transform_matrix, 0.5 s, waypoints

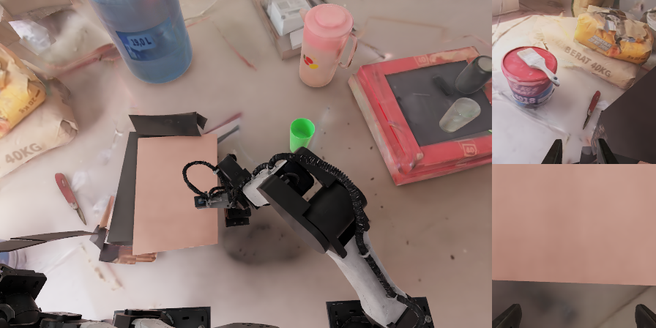R 306 95 76, 11 38 -92, 98 9 15, 93. L 106 472 387, 55 75 -37, 84 -50 22, 28. Camera 59 14 911, 41 3 -91, -4 -100 -5
right matrix: -0.140 0.984 0.106 0.306 0.922 0.090 0.377 0.095 0.362 0.151 -0.920 0.076; gripper: 0.093
left matrix: 0.021 0.837 0.546 0.106 0.429 -0.501 0.752 0.472 0.903 0.219 -0.370 0.387; gripper: 0.028

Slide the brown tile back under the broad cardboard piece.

right matrix: -0.140 0.988 0.064 0.301 0.889 0.096 0.449 0.109 0.437 0.119 -0.891 0.064; gripper: 0.094
left matrix: 0.024 0.837 0.546 0.106 0.427 -0.503 0.752 0.472 0.904 0.215 -0.370 0.387
